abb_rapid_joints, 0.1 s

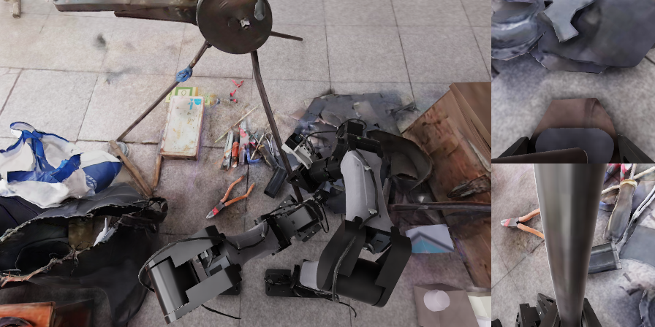R joints -14 90 66 -69 -34 -61, 275 -101 118, 10 57 -81, 73 -60 -33, 17. L joints -59 87 32 4 -7 -9, 197 -150 19, 43 -47 -77, -74 -67 0, 78. Camera 19 24 823, 39 1 -92, 3 -100 0
T_ROB_R: MoveAbsJ [-14.0,89.9,66.2,-68.8,-34.4,-60.5], vmax, fine, tool0;
T_ROB_R: g_MoveTo 17.0;
T_ROB_L: MoveAbsJ [-59.4,86.7,31.7,4.4,-6.9,-9.3], vmax, fine, tool0;
T_ROB_L: g_MoveTo 78.4;

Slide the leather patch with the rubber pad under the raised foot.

T_ROB_R: MoveAbsJ [-14.7,88.4,67.8,-70.8,-38.3,-60.4], vmax, fine, tool0;
T_ROB_R: g_MoveTo 0.0;
T_ROB_L: MoveAbsJ [-59.4,86.9,30.8,5.2,-6.5,-8.8], vmax, fine, tool0;
T_ROB_L: g_MoveTo 65.4;
